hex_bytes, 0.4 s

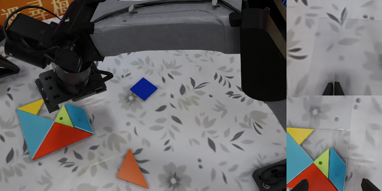R -150 525 340, -25 94 24, 86 10 50, 72. L -325 592 460, 65 67 36, 50 -1 -87, 4. Camera 608, 0 84 54, 100 -1 0

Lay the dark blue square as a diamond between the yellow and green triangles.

7EAAE97C180D8406BB3577FE800802800800800F32
